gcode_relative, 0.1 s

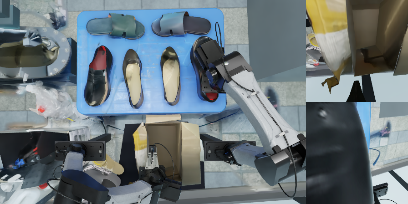R 253 -226 125, -3 -25 -97, -4 -97 25, 8. L -85 12 -35, 0 1 -100, -2 -100 -1, 0. Camera 157 -5 858, 5 1 -100, 0 -100 -1

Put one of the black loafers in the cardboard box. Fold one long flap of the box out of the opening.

T1 G91 G1 X0.0 Y0.0 Z0.0 A0.0 B0.2 C0.1 S0.0
T2 G91 G1 X0.3 Y0.0 Z0.1
